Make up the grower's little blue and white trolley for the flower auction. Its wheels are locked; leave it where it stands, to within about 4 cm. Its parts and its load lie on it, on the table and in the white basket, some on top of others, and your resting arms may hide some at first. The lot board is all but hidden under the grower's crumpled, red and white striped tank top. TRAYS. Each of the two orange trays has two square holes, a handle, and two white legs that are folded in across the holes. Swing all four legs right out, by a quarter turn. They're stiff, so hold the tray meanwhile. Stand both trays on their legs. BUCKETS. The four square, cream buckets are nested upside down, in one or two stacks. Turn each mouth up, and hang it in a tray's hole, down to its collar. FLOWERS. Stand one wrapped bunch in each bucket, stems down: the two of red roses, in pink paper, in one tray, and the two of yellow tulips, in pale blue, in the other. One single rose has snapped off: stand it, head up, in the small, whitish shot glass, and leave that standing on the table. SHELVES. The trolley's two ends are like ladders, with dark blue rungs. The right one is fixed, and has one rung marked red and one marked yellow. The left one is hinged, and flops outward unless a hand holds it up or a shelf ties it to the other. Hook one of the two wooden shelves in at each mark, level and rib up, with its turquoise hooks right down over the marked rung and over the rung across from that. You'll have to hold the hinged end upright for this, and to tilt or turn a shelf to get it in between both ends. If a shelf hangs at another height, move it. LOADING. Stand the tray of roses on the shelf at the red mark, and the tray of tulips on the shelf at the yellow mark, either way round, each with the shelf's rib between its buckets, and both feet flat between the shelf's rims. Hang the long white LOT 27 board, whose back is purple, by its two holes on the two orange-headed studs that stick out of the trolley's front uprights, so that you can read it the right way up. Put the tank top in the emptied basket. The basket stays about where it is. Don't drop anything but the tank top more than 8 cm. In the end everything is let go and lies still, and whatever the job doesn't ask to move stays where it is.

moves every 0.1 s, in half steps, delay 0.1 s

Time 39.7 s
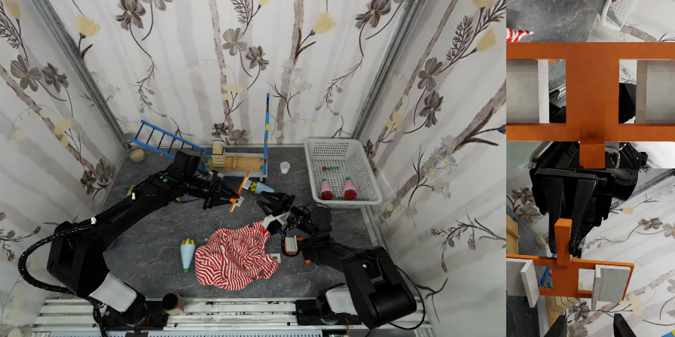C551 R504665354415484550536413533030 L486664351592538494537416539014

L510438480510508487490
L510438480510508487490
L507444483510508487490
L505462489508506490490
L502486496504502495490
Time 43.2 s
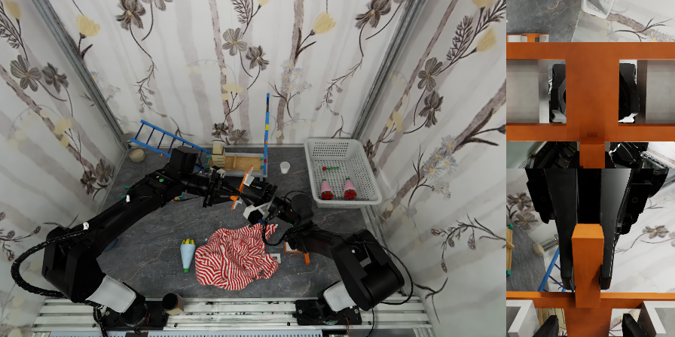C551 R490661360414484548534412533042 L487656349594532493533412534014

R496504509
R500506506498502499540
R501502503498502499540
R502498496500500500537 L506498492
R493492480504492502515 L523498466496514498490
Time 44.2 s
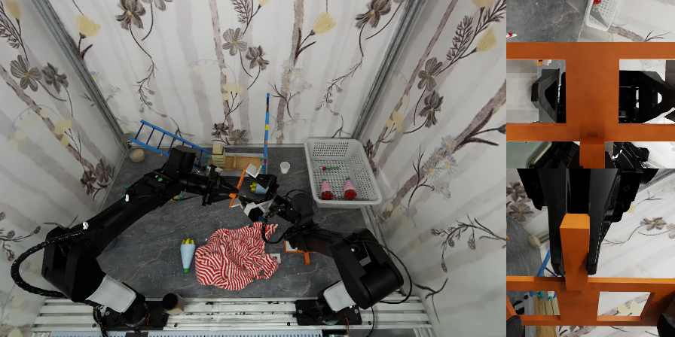C551 R492662362416485552536412532094 L486657352594535497533412535014

R508506480 L505488483498510495490
R504506484 L503488488500508496490
R505510489 L501490492
R505510489 L500492494
R506510492 L502492496
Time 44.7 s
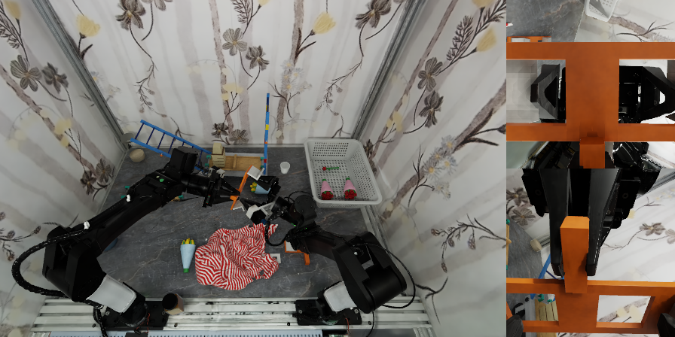C551 R493661360415484549535412531094 L487657349594533493533412534014

R505510493 L500492500
R503512497 L499492502
R501512498 L498494504
R500512500 L500494506
R500510500 L500494506
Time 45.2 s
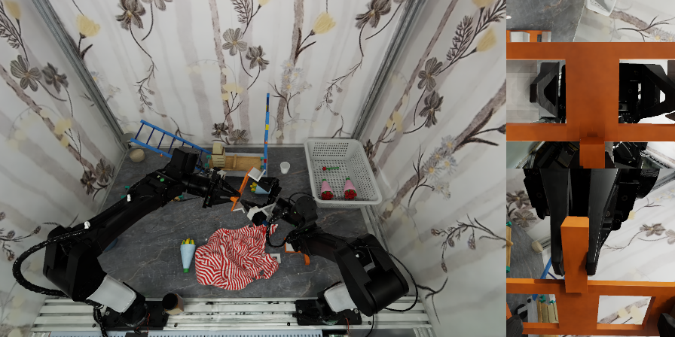C551 R493661359414484549535412532094 L487657348594533491534413535014

R500510500 L499494508
R500510500 L500494506
R500508500 L499494508
R499508502 L499492508
R499506502 L500492506
R499506502 L500492506
R500506500 L500494506
R500506500 L500492506
R500506500 L500494506
R499506502 L500494506
R497506501 L500494506
R499506502 L500494506
R500504500 L500494504
L501496503
hold
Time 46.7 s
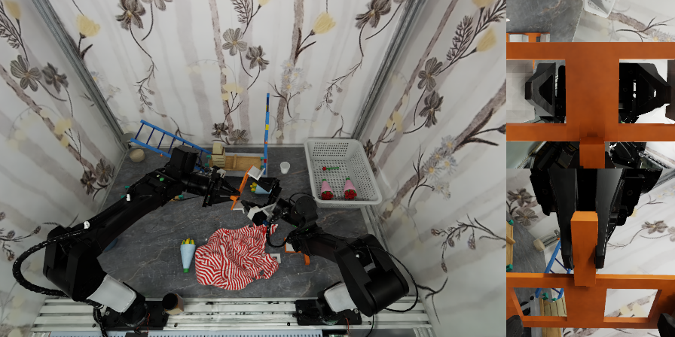C551 R494662359415485550535412534094 L487656349594532492533412534014

hold
R493490501506500502500
R487486505507502505500
R477498499510502506500
R469510491512502507500
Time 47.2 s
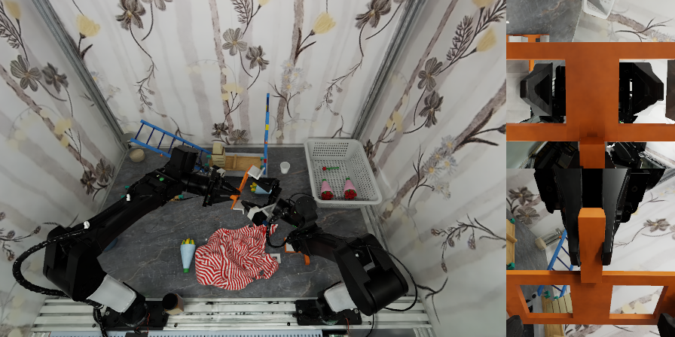C551 R494664359415486551535413534094 L487656350594533493533412534014

R467528480510500506500 L500500496
R472534473510500506500 L500502496
R473540476502496501500 L503496493
R472544478495494496500 L505492493502504494490
R477540482490490492500 L507484494506506492490
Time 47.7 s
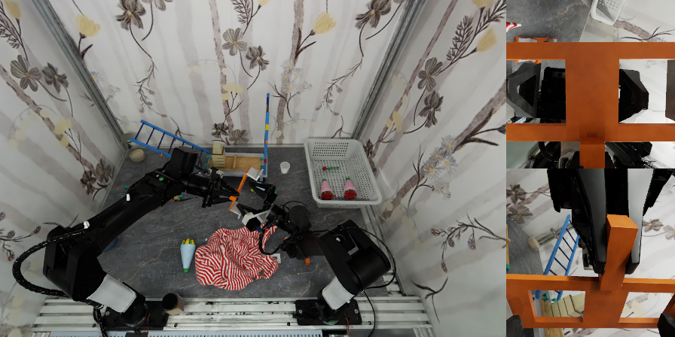C551 R491668358418480553540413528094 L486658350593536494536414537014

R478544485486488488500 L508482492506506492490
R483526493482486486500 L508482492506506492490
R491508501482486486500 L508482492506506492490
R501482509482486486500 L507482494506506492490
R508462516487486490500 L505486493506506492490
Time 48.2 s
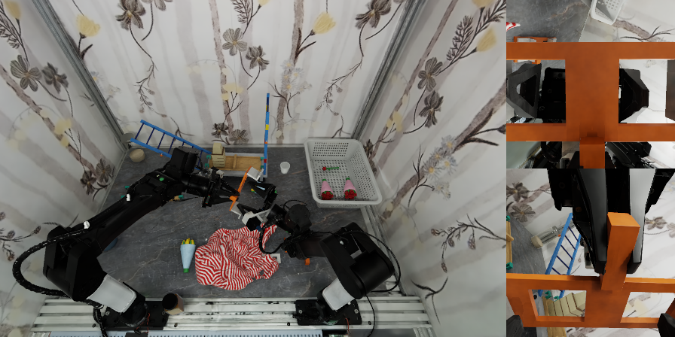C551 R491667359417483553537413531094 L486658350594535494535413536014

R512444518490488494500 L500494494
R515428521494490498500 L497506492
R519412521499494502500 L494516493491498507490
R525394523507496505500 L491524496487494510490
R523396518511500509500 L490534504486492514490
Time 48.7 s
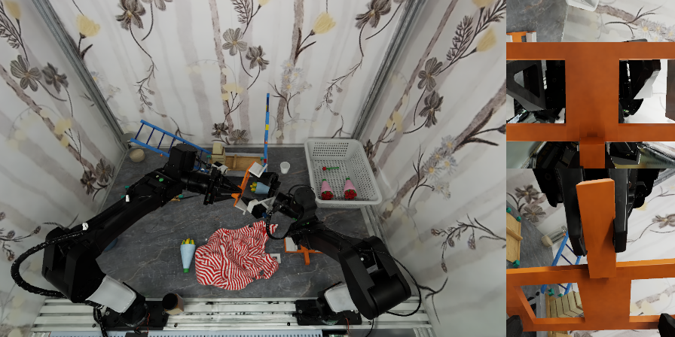C551 R494661363413492550530413540094 L488652348596527491529408527014

R519402512517500511500 L491538507486492514490
R512416503519502512500 L491538505486492514490
R512412503524504514500 L491536505486492514490
R507426494530506517500 L491534505486494512490
R502440484534508518500 L492532503487494510490
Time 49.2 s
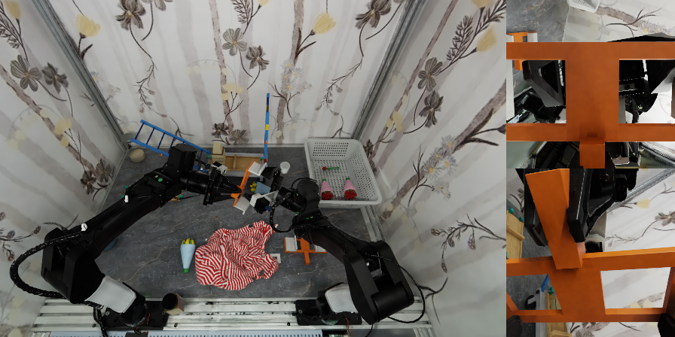C551 R495659365413495548528414543094 L488652348596528491529409528014

R494468472534506518500 L492530503489494511490
R489492463532504517500 L496526505492496508490
R512500455524502514500 L500514506
R540502451519500512500 L504504506
R565478453521502513500 L505496504506502496490
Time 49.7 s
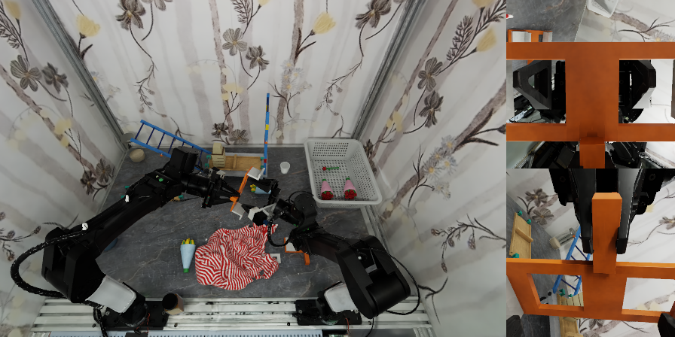C551 R494668358412494548529414542094 L487657348594534492535413536014

R577458456522502514500 L505490504507502494490
R556442469525502513500 L505488504507502494490
R530442480521502511500 L505488504507502494490
R509448489518500510500 L504492502
R505454493516500509500 L503496499
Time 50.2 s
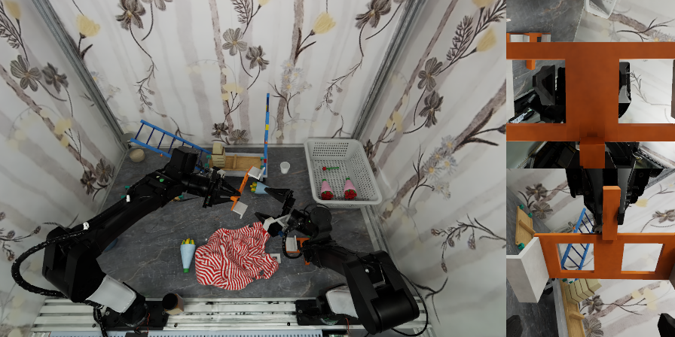C551 R505670353414491550532414539094 L487656349594533492533412534014

R504458495514500508500 L501498498
R506458496514500508500
R504458495514500508500
R503462497514500508500
R503468499513500505500
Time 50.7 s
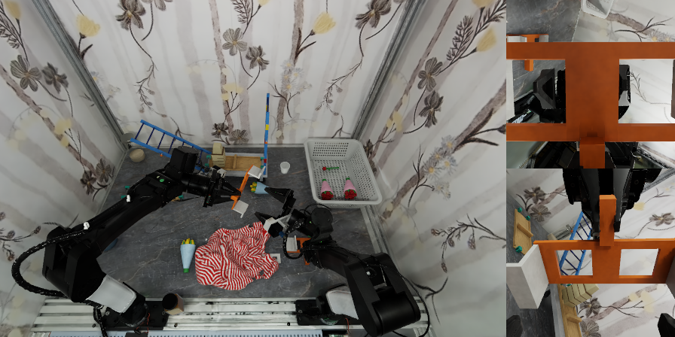C551 R505668352414489549533413538094 L487656349594532492533411533014

R502478501509500504500
R501486503
R503492503
R500496504
R500496504
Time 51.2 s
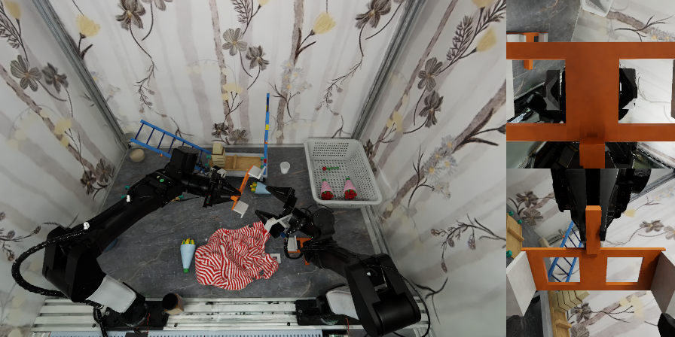C551 R505665351414485549535412534094 L487656349594532492533411533014

R498498504
hold
R499506502
R499506502
R499506502
R499506502
R499506502
R499504502
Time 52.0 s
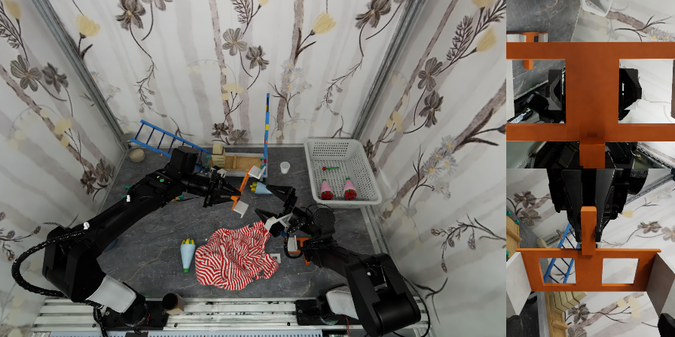C551 R505664352414484549535412533094 L487656349594532492533411533014

hold
hold
hold
hold
hold
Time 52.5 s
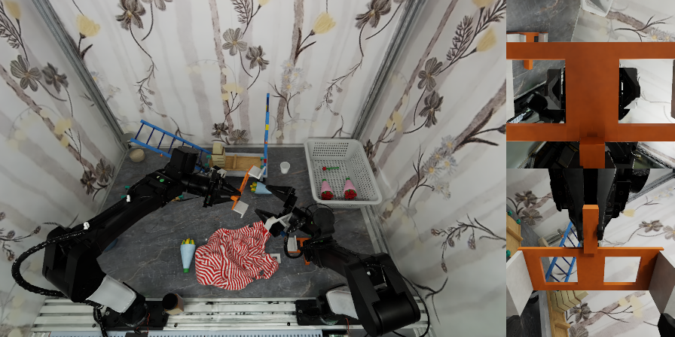C551 R505664352414485549535412534094 L487656349594532492533411533014

hold
R516512494492500499500
R531524487485500500500
R546546508455510503460
R550568525428516507460
R542584545403526510460 L498508504500498504490
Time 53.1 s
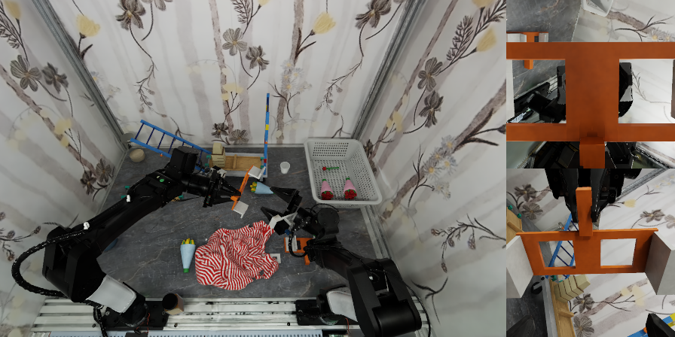C551 R511667353416489553536416540066 L487656349594532492533412533014

R538594559387532512474 L497514507501494509490
R539590557382540512483 L507544529514490530490
R545592549381546511500 L517570553529486549490
R552598521382550507500 L524592573548490572490
R555600499383554506500 L523606575560498585490
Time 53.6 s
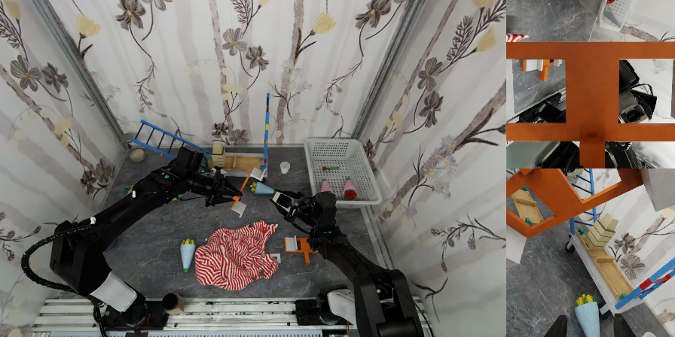C551 R517679364428522566552455572030 L489663353589545496543416532014

R562594471387556501500 L511608567566508597490
R565586453389558497500 L496606563568516602490
R571576428393560492500 L480594552564524602490
R574568410394560489500 L470580546562530601490
R579556383397560483500 L466562540559534598490
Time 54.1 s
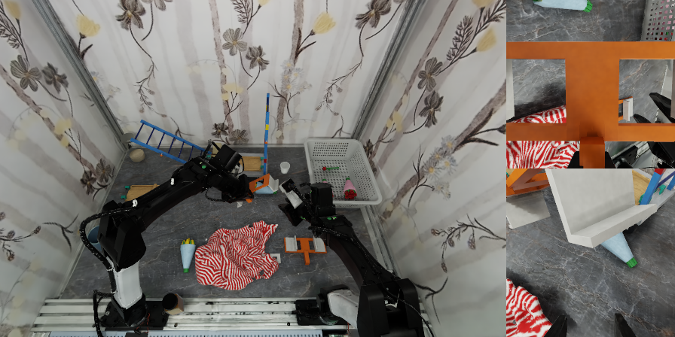C551 R528692361450564558576500565030 L497683363555582512583444501014

R580544369400560480500 L467548538556538595490
R579536372406560476500 L479546535550534577490
R576532384410560471500 L488548534544530561490
R571534408415558465500 L489562528531520541490
R565538427417556461500 L496572526523512523490
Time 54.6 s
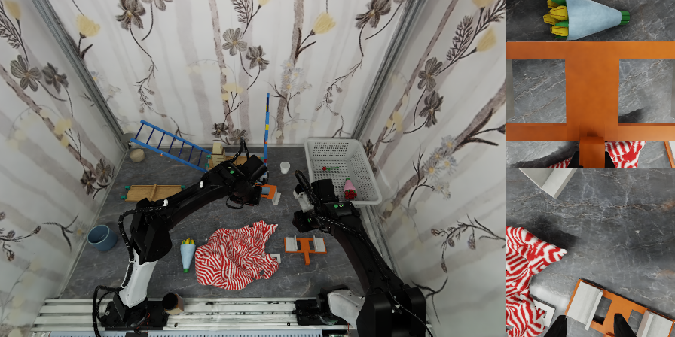C551 R540696345476592529594516529030 L498695366522594527595487471014

R555542447430550460500 L493580521516506513490
R545540458442542463500 L494582515513502510490
R529552467463528474500 L496566516512502507490
R517562475478518485500 L498556516512500507490
R510550472486508492500 L498542514510500506490
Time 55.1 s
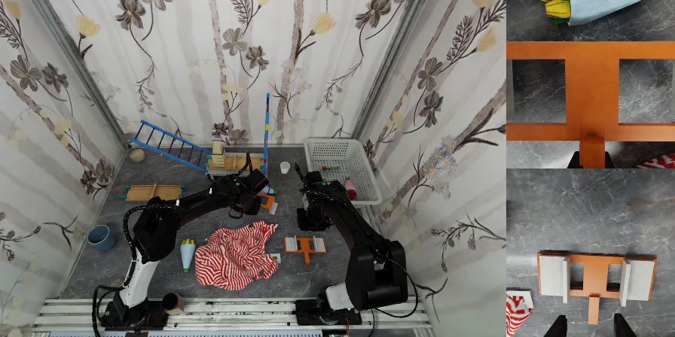C551 R548703341498600499600502499030 L497711366516595528594493467014

R507540468485504494500 L495536513510500508490
R503524471487500495500 L492524510509500510490
R503518473489500495500 L491518507509500510490
R503518471488498497500 L489512506509500510490
R503518471488498497500 L489510506507500509490
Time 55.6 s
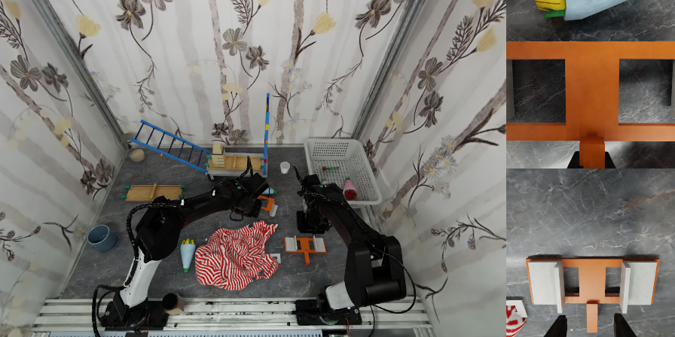C551 R548707341499600498600500496030 L497715366516595528594493467014

R504518469488498497500 L489508506507500509490
R504518469488498497500 L490508504507500509490
R504514476490498498500 L490508504507500509490
R502506484493498497500 L490508502507500509490
R502502490 L495506502504502506490
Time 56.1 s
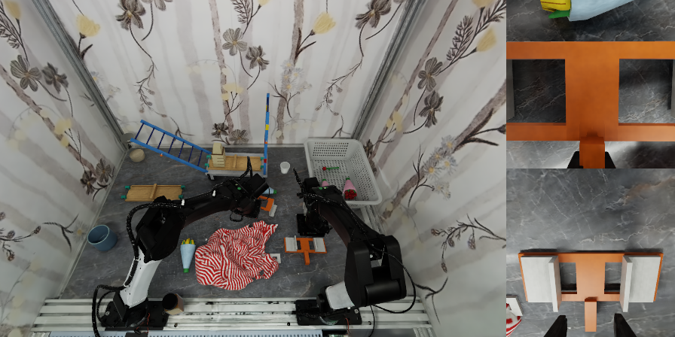C551 R549709338500600495600500496030 L496716367515594530594496467014

R501502492
R502502494
hold
hold
hold
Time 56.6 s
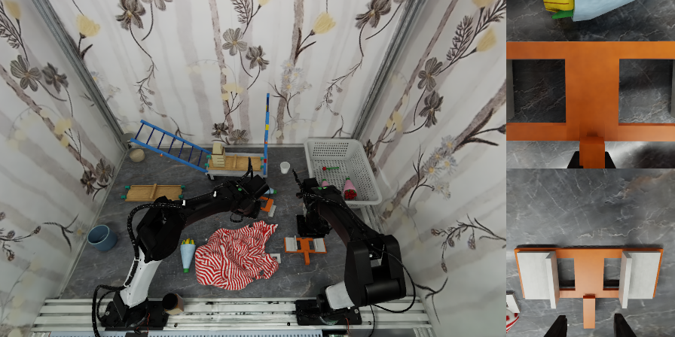C551 R549709337501600493600499497030 L496717367513594531594499466014

hold
R498514506504500502500
R495528511
R495548513506500502500 L497498497499500502516
R493558517507500503500 L494496493497498503516
R494556515507500503500 L486476481496498505513
R493548517507500503500 L480454470495498507500
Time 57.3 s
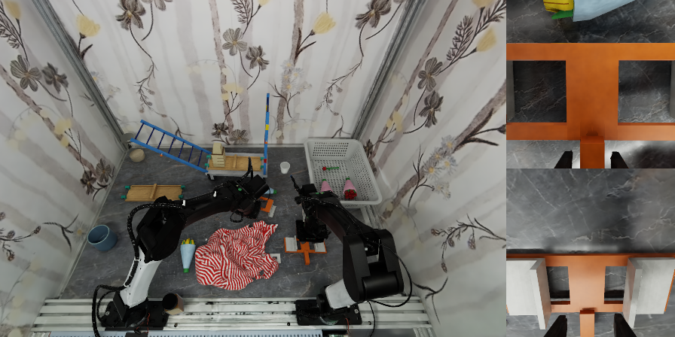C551 R549717335502599490600498497030 L495717367512594531594499466028

R492536518509500504513 L480418466496500505500
R493530517507500503513 L481380466
R494524515507500503507 L492362482505498493500
R493520512506500502500 L503362497509496489500
R494514510505500504500 L503398499509496489500
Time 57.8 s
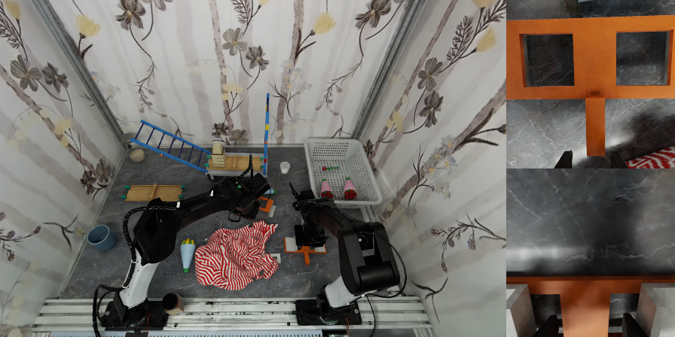C551 R549724334502599489600498497042 L494708363509596528594502465028

R494508508 L499436497505496493500
R494504508 L494460493
R496502509 L493462495502496496500
R496500509 L497460497502496494500
R496500509 L496460498502496494500
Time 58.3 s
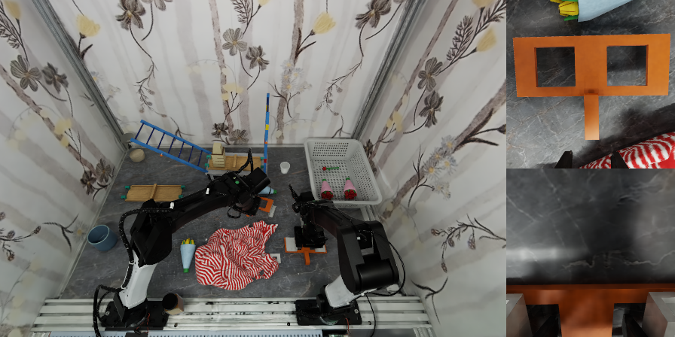C551 R549726334502599490600498497042 L494703363510595529594501465028

R496500509 L498458499503496493500
R497500507 L500460500505496493500
R496498505 L500464500505498493500
R497498503 L501474503504498495500
L502490501
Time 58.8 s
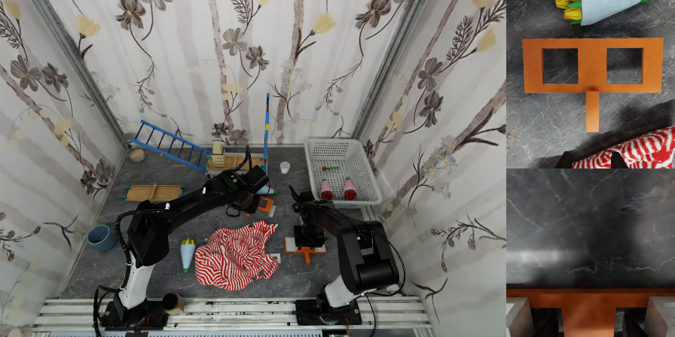C551 R549726335501600491600499497042 L494698363512594531594499466028

hold
L498510499
L498510499
L498510499
L498510499
L498510499
L498508499
L500510500
L501508498
L500508500
L500508500
L498508499
L500508500
L500508500
L500506500
L500506500
L502486496495494481500
L500466494492488462500
R500500500498500499477 L475420477488474430531
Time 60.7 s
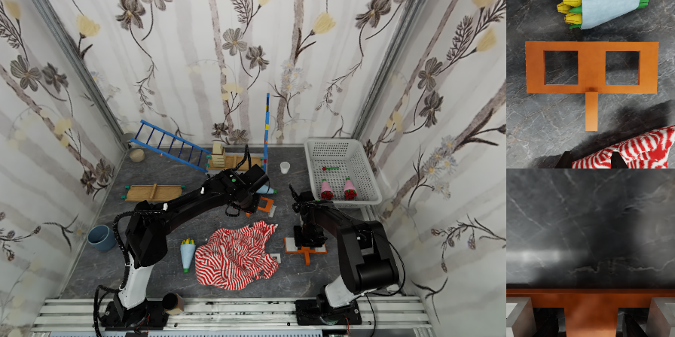C551 R549726335501600491600499497042 L494699362513594530594497467028

R501500498498500499477 L453360467488462400531
R501492492496500498487 L434324451490456383517
R504486484493500497490 L436316441490458377500
R502454484492502499490 L452346424490470377500
R502424486494502500490 L458376413489482381500
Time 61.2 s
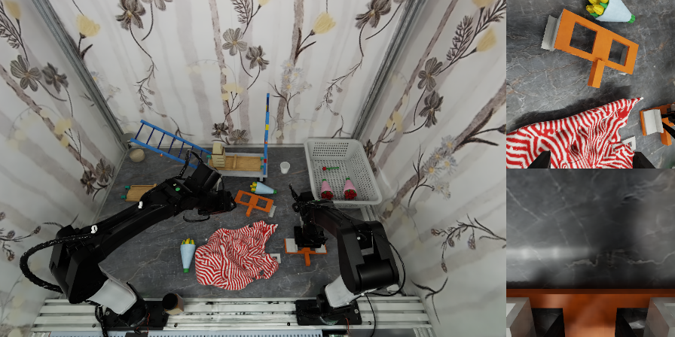C551 R549725334501599489600499497031 L475681352550581532586449495059

R486396503505510509490 L488382430485496379500
R472386510514520519490 L515364454487504375500
R452384517524532536490 L532346474490518377500
R437384522532542548490 L533342473493530382500
R425382534537546561490 L532360470497534403500
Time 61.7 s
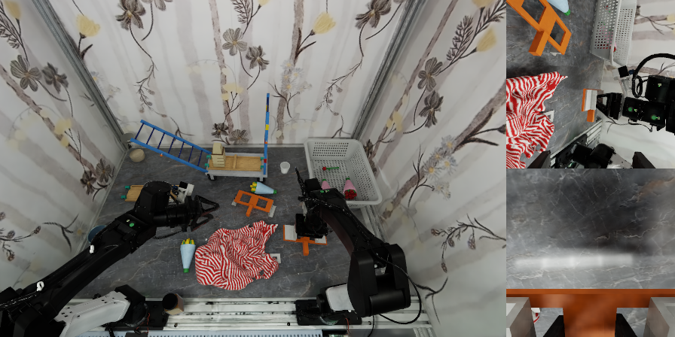C551 R544705338491600502599510489031 L468668342587538533535408515059

R419376549543546570490 L532374465502534423500
R402388585545540579490 L544408473504526450500
R387398620550536588490 L554442485503518471500
R372402631544526596490 L543462485504514484500
R364404625539518605490 L524468490506508490500
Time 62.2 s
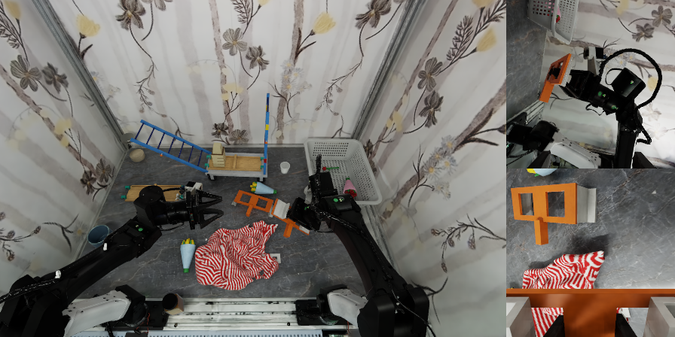C551 R530686347457584533580552472031 L475659340597509521504403522059

R360394598530502610490 L505460498510504491500
R360380576527490613490 L501458498513502490500
R370364537525476608490 L501458498513504490500
R380354507524464603490 L501458498513504490500
R400364474521456591490 L502460496514504493500
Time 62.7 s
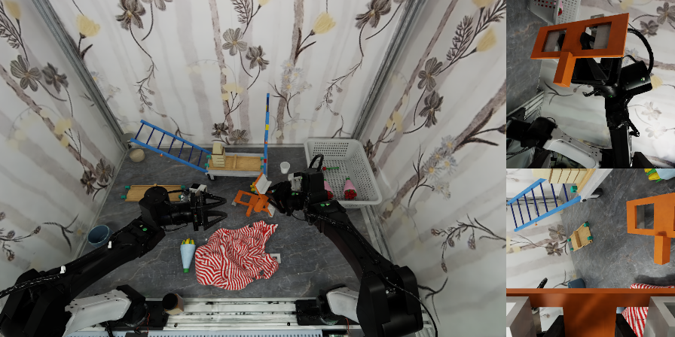C551 R507675361420543542535590474031 L477659340598508520503403524059

R418380453516450580490 L501462498514504493500
R447418456512462555490 L501464498512502492500
R466448467507474535490 L501466498511502494500
R484462480509484519490 L502474496509502495500
R489474489510490513490 L500484496
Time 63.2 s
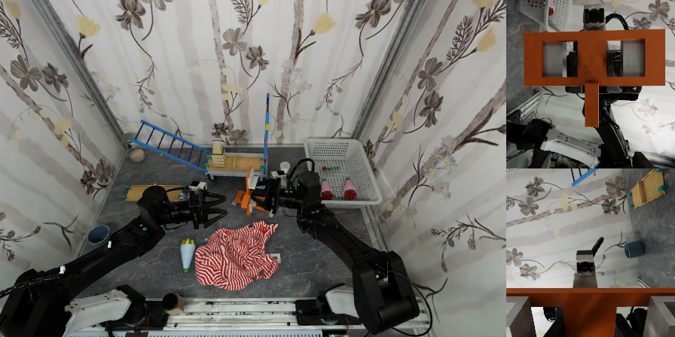C551 R494662356404509525503597476031 L477656340598505520501402520059

R493484495510494508490 L500492496
R494488498511496505490 L500498496
R494490498511498505490
R494490498513498505490
R496492498511498505490
